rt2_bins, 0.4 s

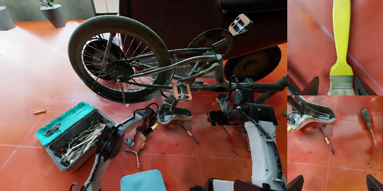R 277 -355 317, 47 0 -88, 2 -100 1, 94. L 372 16 20, 9 -10 -99, -74 -67 0, 55. Camera -79 33 887, 69 -1 -72, -4 -100 -2

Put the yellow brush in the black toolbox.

0 128 128 128 128 128 128 0 130 127 123 126 128 128 103
